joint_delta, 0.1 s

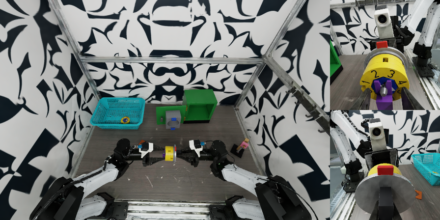R joints 24 78 25 53 -66 3, 213 -39 227, 0 100 -1, 100 0 -6, 14. L joints -27 74 25 45 61 8, 211 40 230, 5 -100 -3, -100 -5 -8, 45. Camera -60 27 873, 65 0 -76, 2 -100 1

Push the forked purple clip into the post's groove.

R501493503523500500486 L502498498493502499501
